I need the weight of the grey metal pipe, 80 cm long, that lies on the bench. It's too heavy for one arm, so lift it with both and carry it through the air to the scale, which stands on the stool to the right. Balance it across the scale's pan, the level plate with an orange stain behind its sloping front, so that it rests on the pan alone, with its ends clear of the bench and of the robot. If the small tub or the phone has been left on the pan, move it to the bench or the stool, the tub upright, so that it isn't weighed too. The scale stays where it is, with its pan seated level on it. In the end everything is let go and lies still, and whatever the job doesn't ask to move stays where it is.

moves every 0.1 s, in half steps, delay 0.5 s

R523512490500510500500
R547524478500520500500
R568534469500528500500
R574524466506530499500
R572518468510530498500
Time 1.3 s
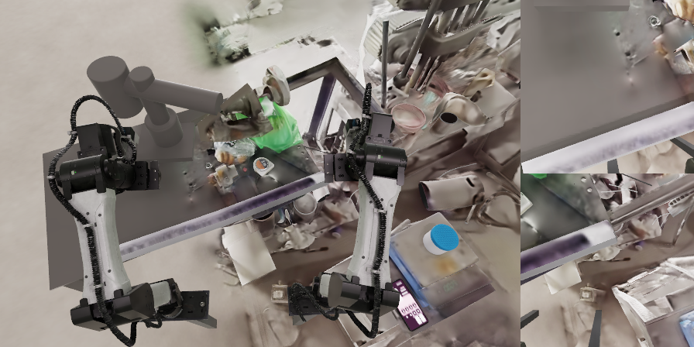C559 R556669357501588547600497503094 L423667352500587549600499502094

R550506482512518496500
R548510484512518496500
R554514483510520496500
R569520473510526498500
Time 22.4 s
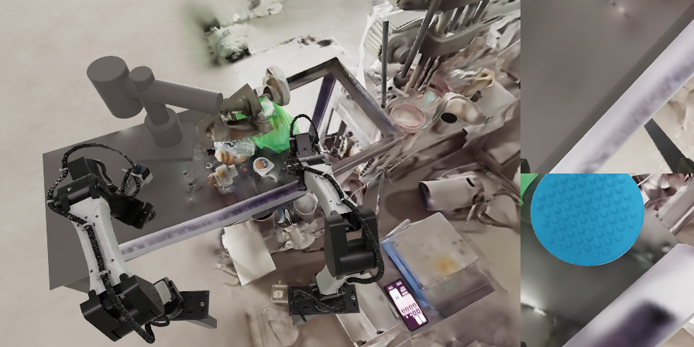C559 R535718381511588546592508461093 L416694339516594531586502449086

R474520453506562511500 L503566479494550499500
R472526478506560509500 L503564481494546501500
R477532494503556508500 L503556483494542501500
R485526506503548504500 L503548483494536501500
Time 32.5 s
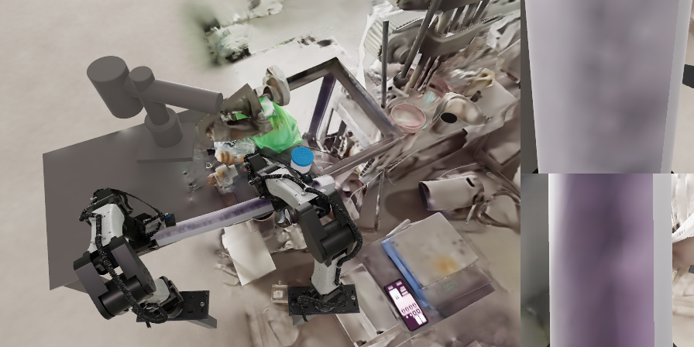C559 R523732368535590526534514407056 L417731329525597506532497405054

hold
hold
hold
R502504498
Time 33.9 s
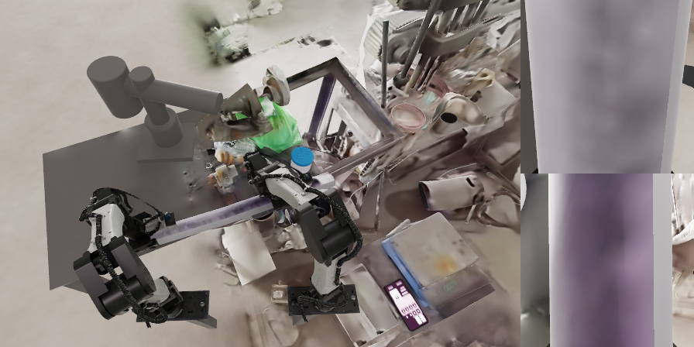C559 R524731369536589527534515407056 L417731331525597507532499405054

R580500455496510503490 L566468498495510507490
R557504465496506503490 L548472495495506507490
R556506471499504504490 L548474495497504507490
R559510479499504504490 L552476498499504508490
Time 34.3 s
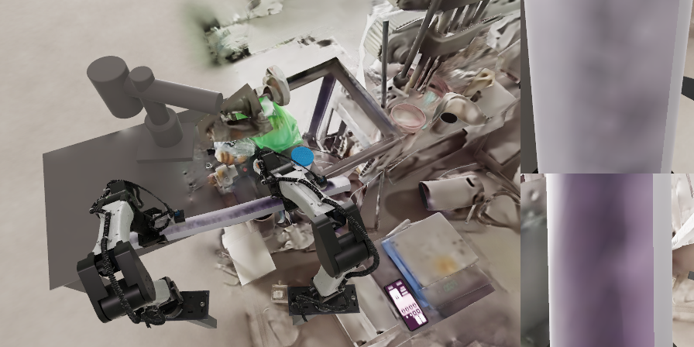C559 R536724363539588526526516405056 L427727334528596507524500403054

R574512478501504506490 L565476504500504510490
R553512488503502506490 L545478505502502510490
R552514496507502507490 L545478513506502509490
R555512503509502507490 L549480519509502509490
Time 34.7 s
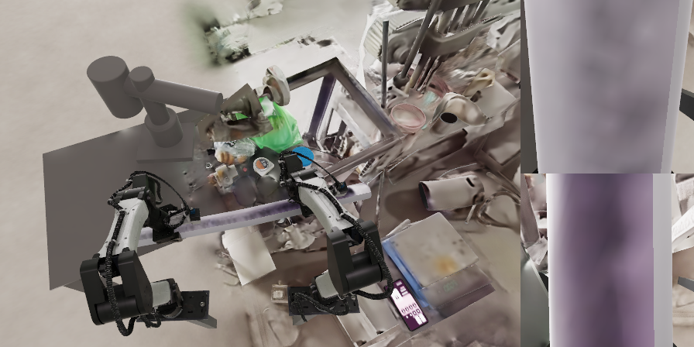C559 R548721357541589521520514403056 L438726334529596503518498402054

R571512503511502506490 L564480522509504509490
R554510510513502504490 L546482525511502508490
R557508513514502502490 L549482531513502508490
R564510518516502501490 L557486538515502506490
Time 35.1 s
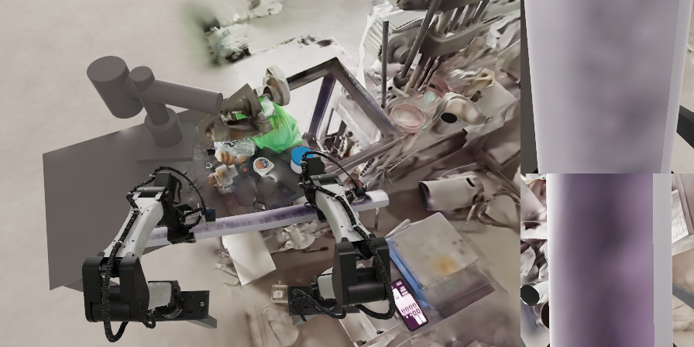C559 R560721352542589516516510402056 L449725333530595498514494401054

R579510516516504501490 L573486541515504506490
R564506520518502499490 L555488544517504503490
R565502524520502497490 L557488544518502501490
R571502527522502497490 L564486545520502501490
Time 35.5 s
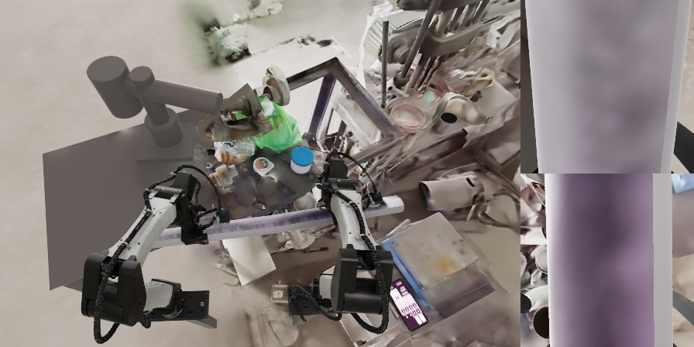C559 R571721348541590513514507401056 L459724331530595496512492401054

R587502527521502495490 L580486546520502499490
R572502531521500495490 L566488546520502499490
R575502537521500495490 L568488546520500497490
R581502542523498492490 L574484547521498495490
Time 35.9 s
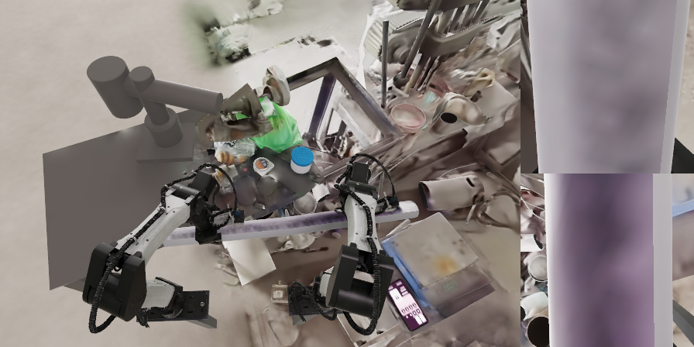C559 R582722345540591510511506401056 L470724331531595494510490401054

R598500543523498492490 L591482550521498493490
R583492550525498490490 L577482553523498492490
R590484555526498488490 L584480556525496490490
R598476557530498485490 L592478556526496486490
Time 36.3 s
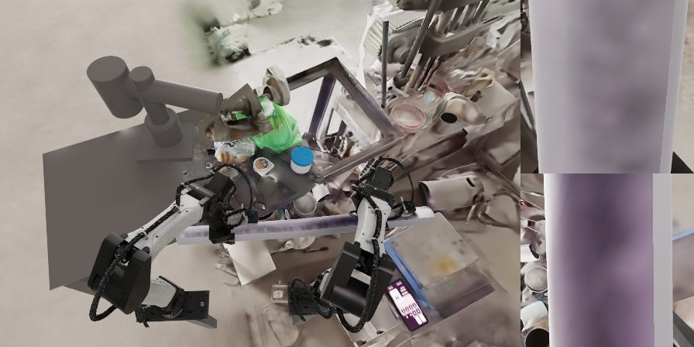C559 R592722341541591508507505400056 L480725331533594492506490401054

R614474555530498483490 L608476558528498483490
R600472555530498483490 L592476556528496483490
R602472555529498481490 L596476554526496484490
R608472554529498481490 L599472553527496482490
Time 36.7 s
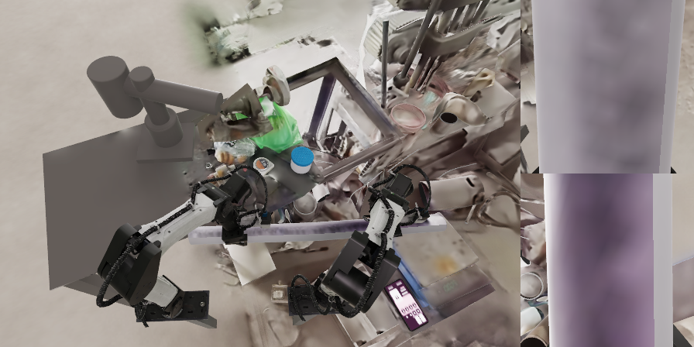C559 R602726337539592504505502400056 L489725330534594489504487401054

R623472551531498479490 L616472555527496480490
R608470554531498479490 L602472555527496480490
R612466553531498477490 L603472553527496480490
R616464553530498475490 L609468550527496478490
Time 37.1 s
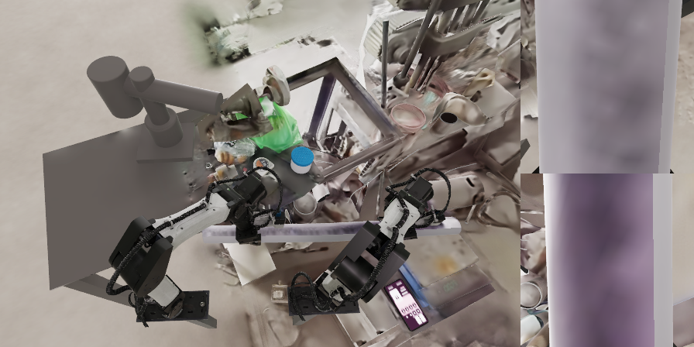C559 R612726335539592503503502400056 L500726331537592489502488401055

R631464550532498475490 L623466549527496476490
R615462551532498475490 L607468550527496478490
R619460550532498473490 L611466547527496476490
R623460549530496473490 L614464545527494476490
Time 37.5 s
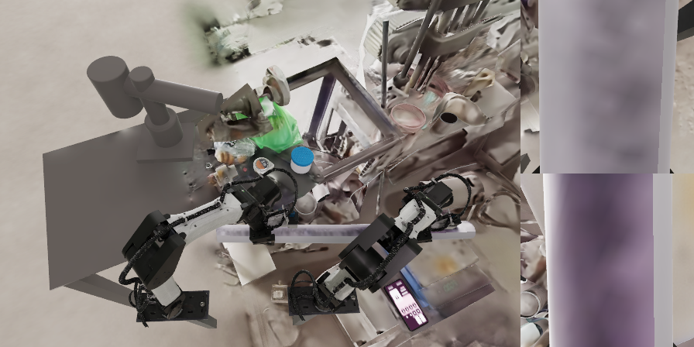C559 R623727333538592502501502400056 L511726331540591489500487401055

R637460547532498471490 L628462545526494474490
R621458548532496471490 L612460543527494476490
R623456546532496471490 L612460541527496476490
R627454547532496469490 L618458540525494476490
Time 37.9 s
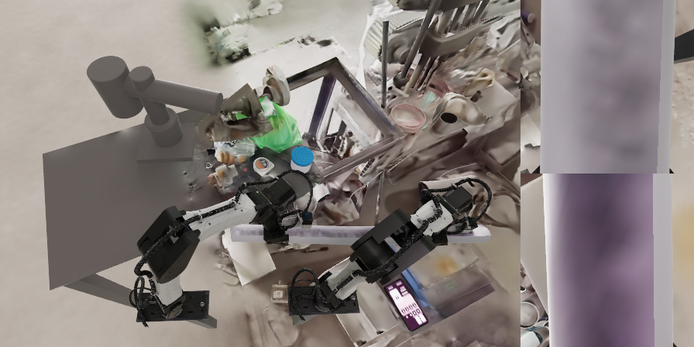C559 R634727330538592501499502400056 L522727330543589488498488401055

R643456544532496469490 L632458540526494474490
R625454547532496469490 L613458539525494476490
R624454543530496469490 L615458535525494476490
R628454543530496469490 L618456532525494478490
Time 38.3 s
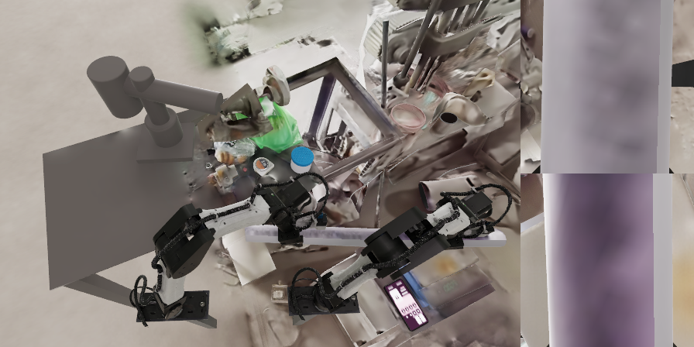C559 R645728328538592501497502400056 L533728330546588488497488401054

R642456540529496467490 L630458530525494478490
R622458540530496469490 L612458529525494478490
R619460534530496469490 L609458523523494480490
R621462536528496469490 L609456521523492480490
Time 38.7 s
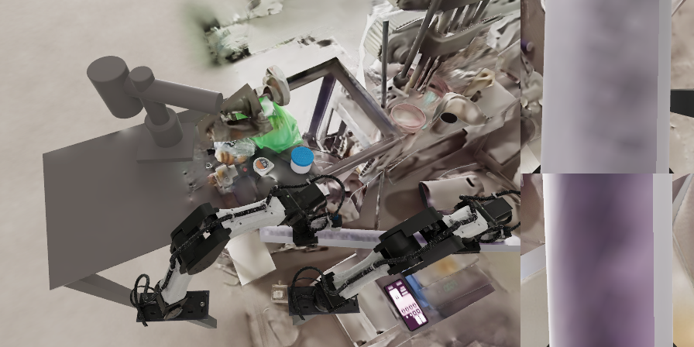C559 R656729325538592500495502400056 L544729329548587487495488401054

R628460539530494469490 L615456524525492480490
R622458540529494467490 L609458523525492478490
R596454544529494467490 L585454525523492480490
R588452547527494467490 L575450527523492480490
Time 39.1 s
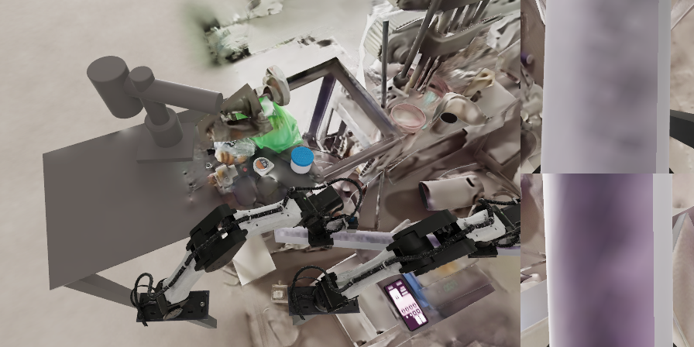C559 R668731322539592499493502400056 L556731328549586486493488401054

R587448551527492467490 L573448529523490480490
R589446553529492467490 L577448528523490480490
R589446551529492467490 L575450527523490478490
R584448547527492467490 L571450525523490480490
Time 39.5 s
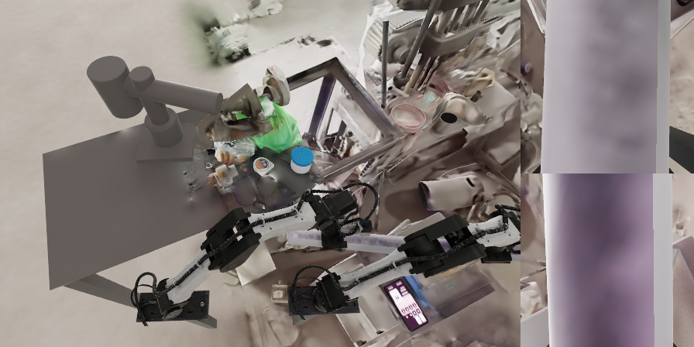C559 R678733318539592499491503400056 L566734327549586486491489401054

R581446550527492467490 L567450524523490480490
R579446552529492467490 L565450528523490480490
R579446552529492467490 L565450528523490480490
R577446553529492467490 L563450529525490480490
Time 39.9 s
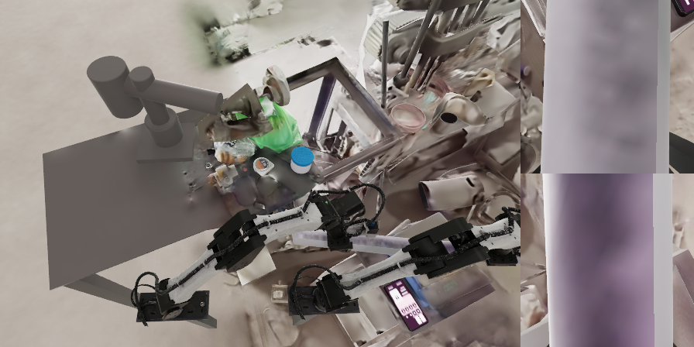C559 R682734317538592499491503400056 L570734327548586485490489401054

R572446556529492467490 L557448527525490480490
R566444558529490467490 L553448528523488478490
R564442559529490465490 L549446531523488478490
R564442561529490465490 L549446531523488478490
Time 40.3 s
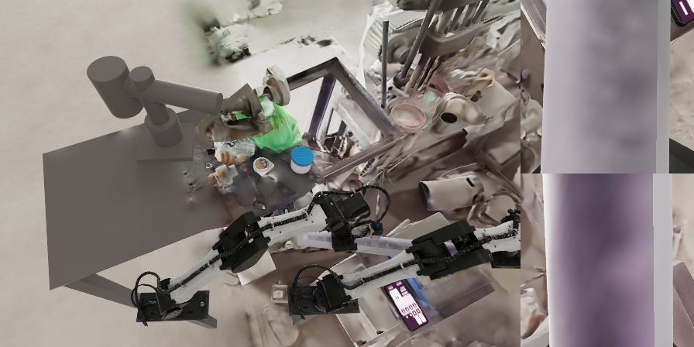C559 R684735316538593498490502401056 L573734326548586485490488401054

R564442561529490467490 L549446531525490478490
R564442559527490467490 L549446531523490478490
R562444557527492467490 L547448531523490480490
R556452548523492468490 L543452526519490481490
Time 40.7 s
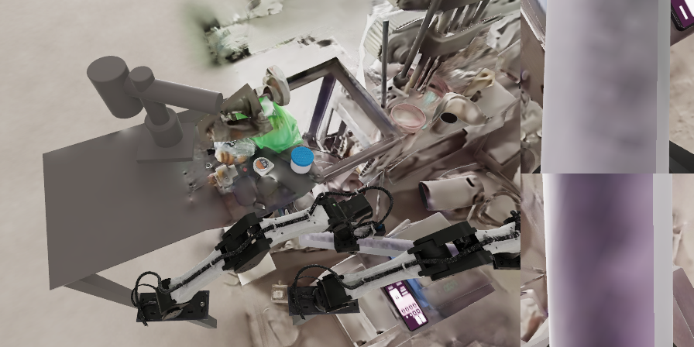C559 R686735315538593498490502401056 L574735325548586485490488401054

R553462538518494471490 L538458522513492482490
R549466527514498473490 L533464519509494482490
R544468521510498476490 L531466517505496483490
R541470518508500476490 L529468516503496483490
R539472514506500477490 L527470514503496483490
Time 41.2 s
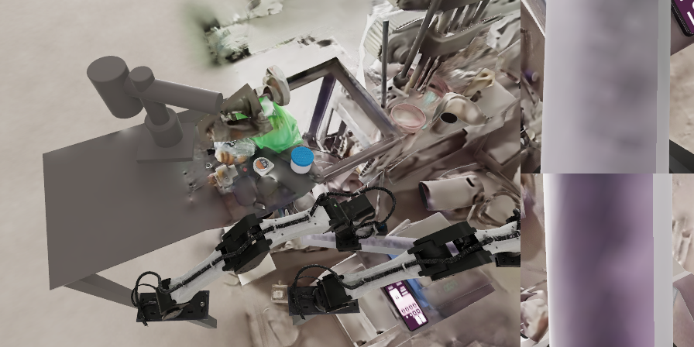C559 R688733318540591505492509401056 L576733327549587491491495401054

R536474512505500479490 L522476513502498486490
R530478509503500483490 L516482510500498488490
R523482504502500488490 L509486507499498492490
R516486499502502490490 L505490505
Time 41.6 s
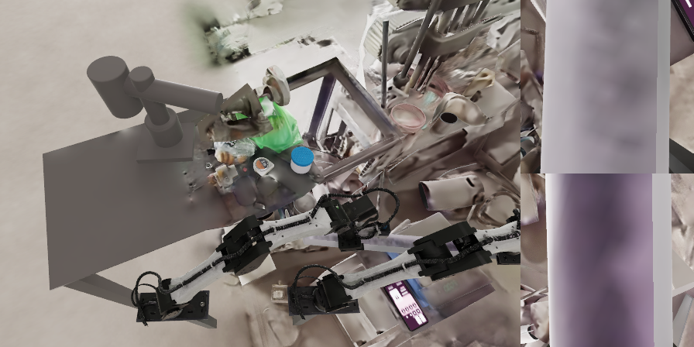C559 R689732320542590508493513401056 L577731328550586495492498400055

R516488498502502490490 L505490503
R516488498501502492490 L504490501
R514486498501502492490 L506490499
R515484494501502492490 L508488497499502494490
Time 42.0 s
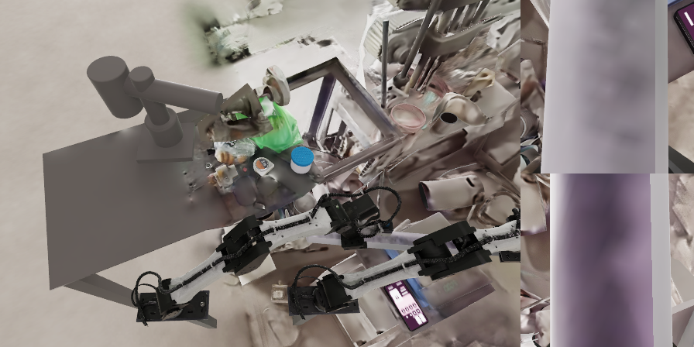C559 R691730322547588510494515401056 L580730329554584496493500400054

R515484494501502492490 L508490497499502494490
R515484494501502492490 L508490497499502494490
R514484496501502492490 L508490497499502494490
R514484496501502492490 L508490497499502494490
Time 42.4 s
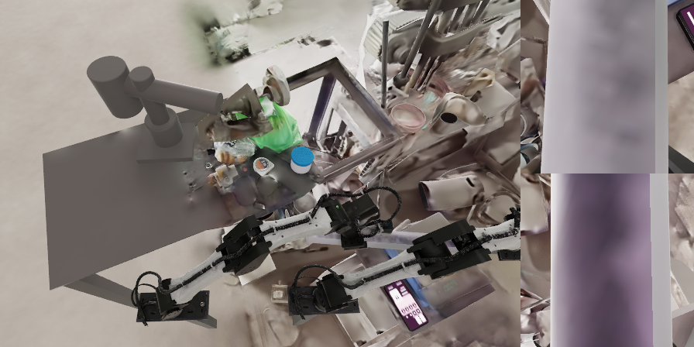C559 R691731323547588511495515401056 L579730329554584497494500400054

R514484496501502492490 L508490497499502494490
R514500496501502492490 L508508497499502494490
R514514496501502492490 L508522497499502494490
R514522496501502494490 L506528497
R512516498 L504518497
R512514500503502495490 L504514499
R510518500 L504514499
R508524501 L502518500
R510524500 L502518500
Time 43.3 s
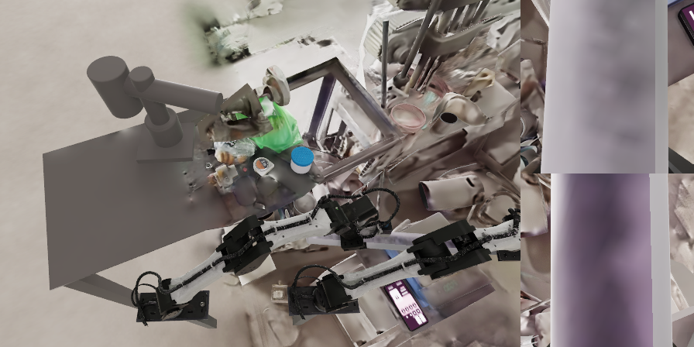C559 R692733323548587510495514401056 L580734328554584496494500400054

R510524502 L504520501
R510524502 L504522501
R512524502 L504520501
R512520502 L504518501
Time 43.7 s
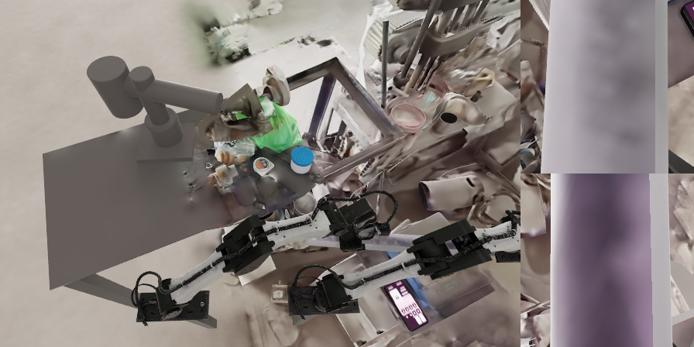C559 R692735323548587510495514401056 L580736328555583496494499400054

R512516502 L504514501
R512516502 L504514501
R512516502 L504514501
R512516502 L504514501
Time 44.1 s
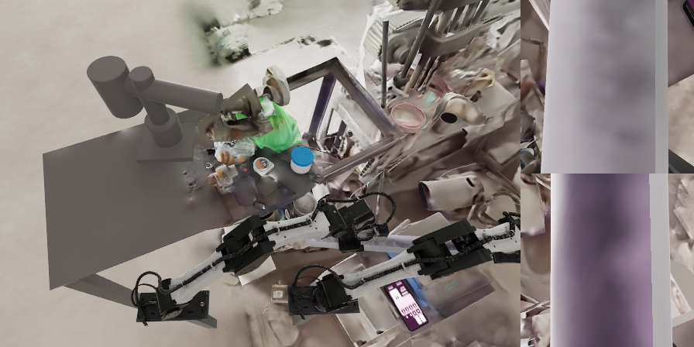C559 R691737322548587510495514401056 L579738328555583496494499400054

R512516502 L504514501
R512516502 L504514501
R512516502 L504514501
R512516502 L504512501
R512516502 L504512501
R512516502 L504512501
R512518502 L506510501
R512518502 L504510501
R512518502 L504510501
R512518502 L504510501
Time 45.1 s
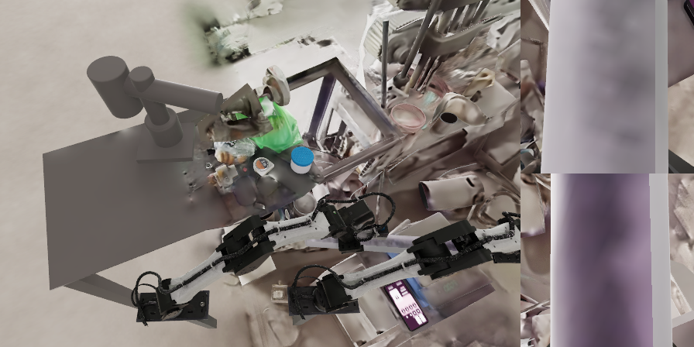C559 R691736322548587510495514401056 L580738328555583496494500400054

R512518502 L504508501
R512518502 L504508501
R512520502 L504508501
R512518502 L504508501
R512520502 L504508501
R512520502 L504508501
R512520502 L504508501
R510520502 L504506501
R512520502 L504506501
R512520502 L504506501
R510520502 L504506501
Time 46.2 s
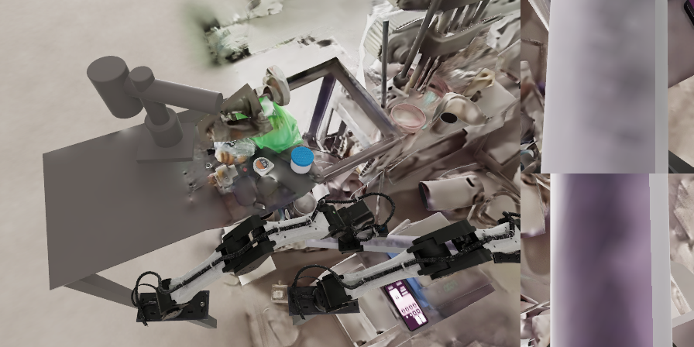C559 R692736322549587510495514401056 L580738328556583496494499400054

R510520502 L504506501
R512520502 L504506501
R512520502 L504506501
R510518502504500497540 L504504501502502500540
R510516502504500497540 L504500501502502500540
R504516501500498500532 L499500504503500504532
R460552500490492524500 L459528510504492528500
R423552502486488539500 L431508513504488538500
R401536499483486545500 L409484516505486542500
R386504496481486548500 L395448516505486544500
R375488493480484552500 L383410516507486543500
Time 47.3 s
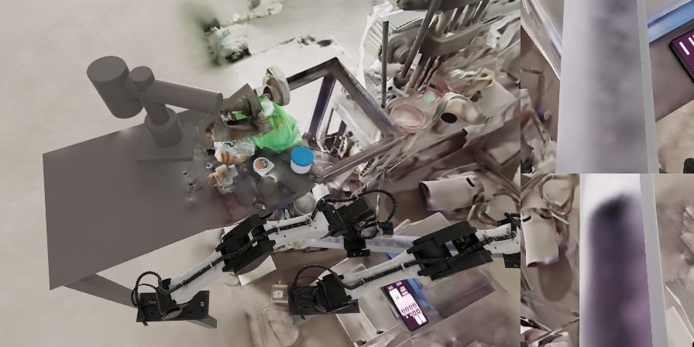C559 R702725322565575513493523403093 L587732327569572491488499401093

R384534496477484558500 L390436519507484543500
R396590498475484563500 L400482520505484546500
R403646499474484567500 L405538515504484552500
R403674499475484571500 L408574510501484557500
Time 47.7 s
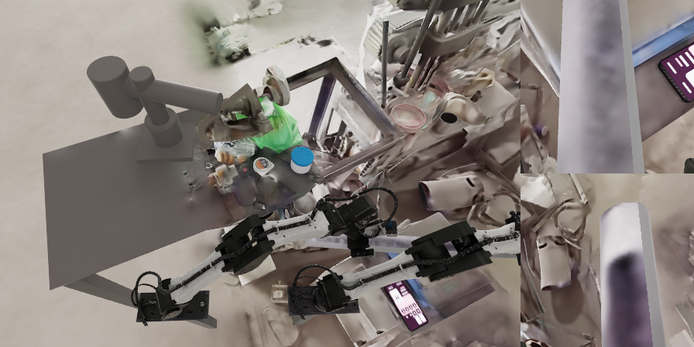C559 R702712322571569514493527404093 L588726326571570489487498401093

R407670500474484569500 L411576512503484556500
R409668500474484567500 L413572514502484554500
R413662498476486565500 L417570513502486552500
R418650497477488560500 L421564514504486550500
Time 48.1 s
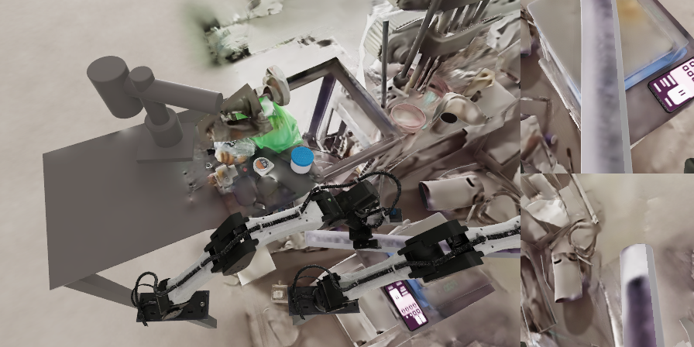C559 R700695321575565515495528404093 L585708328575566491487501401093

R427630497482490553500 L427558513503486546500
R433598496487492545500 L436550508502488540500
R442560493489496536500 L444546503499490535500
R454532491494498525500 L451542498497492531500
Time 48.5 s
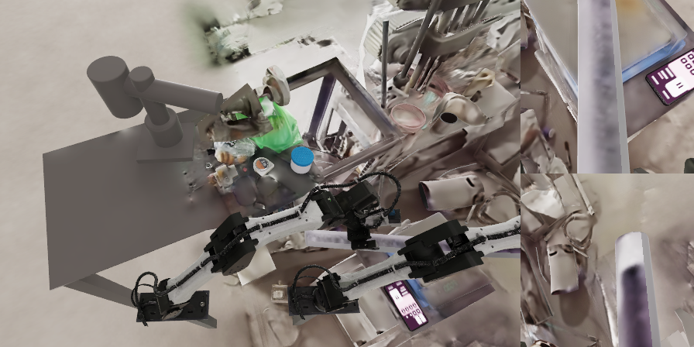C559 R698699321570570514494525403093 L583710327571569491487500401093

R462520492497500521500 L459534494496494525500
R471514494499500516500 L466528491495498519500
R477510496498500512500 L474522490494498515500
R486504498499500508500 L480516489494500511500
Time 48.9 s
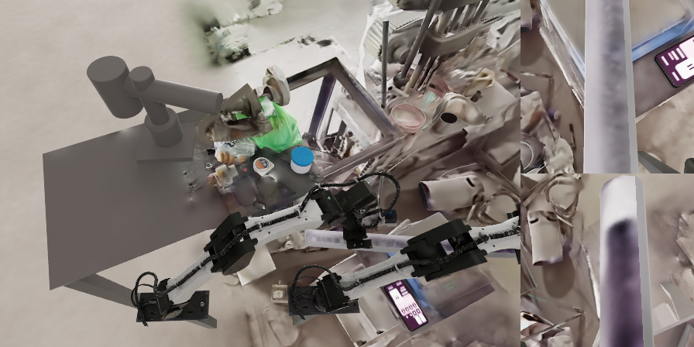C559 R693713321559580512495518402093 L579713330565576496491502400093

R492498499 L486512490495500509500
R498494500 L493506493
R502492502 L497502496
R504490501
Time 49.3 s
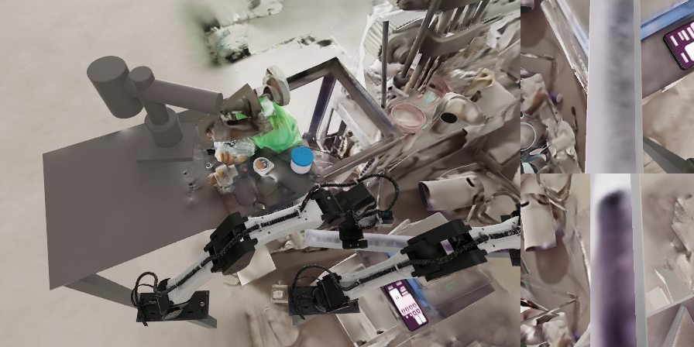C559 R689716320553584511495516401093 L576716330560580498493502400093

R506492501 L504498499
R504494501 L504498499
R502496500 L504498499
hold
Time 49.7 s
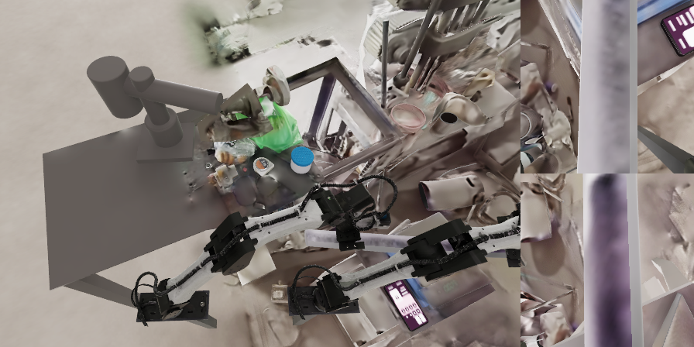C559 R687717320550586510494515401093 L574717329556583496493500400093

hold
hold
hold
hold
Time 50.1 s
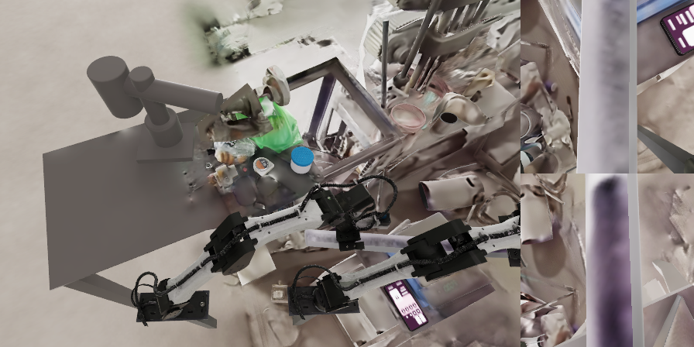C559 R688716320551585510494515401093 L574717329556583496493500400093

hold
hold
hold
hold
hold
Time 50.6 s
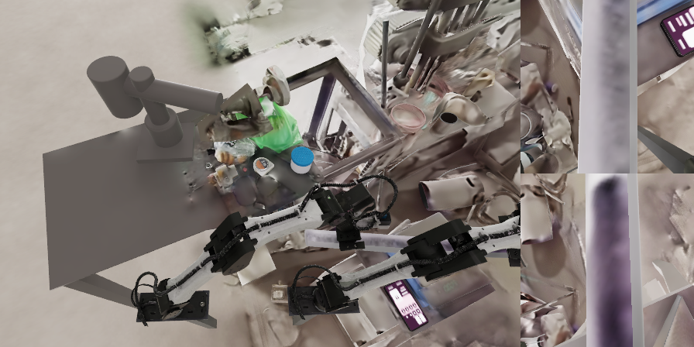C559 R688716320551585510494515401093 L574717329556582496493500400093

hold
hold
hold
hold
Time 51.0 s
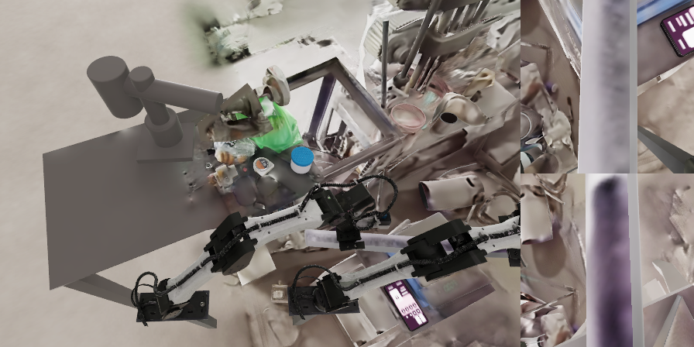C559 R688716320551585510494515401093 L574717329556582496493500400093

hold
hold
hold
hold
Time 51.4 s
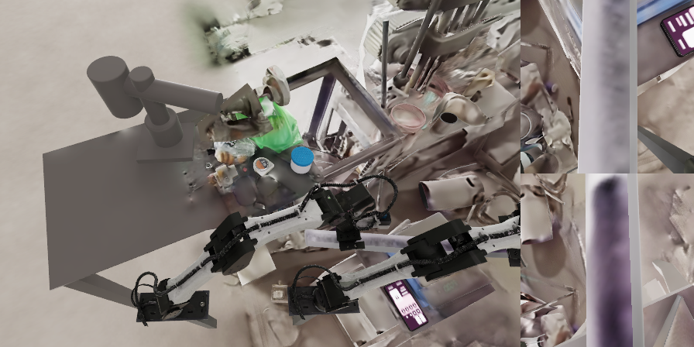C559 R688716320551585510494515401093 L574717329556582496493500400093

done
